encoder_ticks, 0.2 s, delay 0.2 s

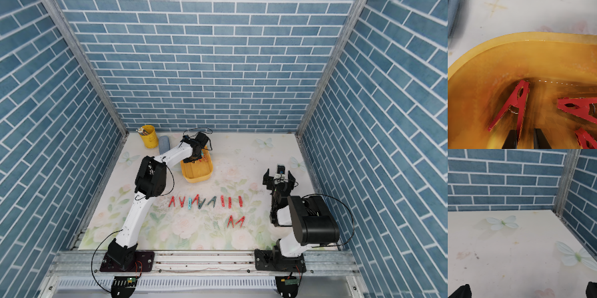R joints 1 89 10 71 13 -4, 359 -341 128, 97 -22 -13, -20 -97 11, 92. L joints -28 146 124 -52 -31 -47, 522 126 28, 45 34 -83, 43 -89 -14, 15. Camera -127 -67 879, 64 -1 -77, 0 -100 1
2059,3057,2162,2858,2195,1999,92,1731,3705,3453,1453,1700,1514,15

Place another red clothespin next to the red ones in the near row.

2059,3057,2162,2858,2195,1999,92,1735,3695,3449,1450,1706,1517,16
